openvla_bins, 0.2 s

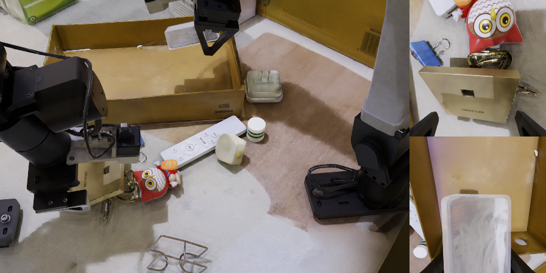R 5 -167 725, -17 61 78, -4 -79 61, 60. L -176 58 637, 21 45 87, 11 87 -48, 91. Camera 566, -1 -64 -77

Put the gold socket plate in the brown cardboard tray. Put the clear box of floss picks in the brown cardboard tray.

129 129 129 126 129 127 152 127 126 131 128 128 128 255
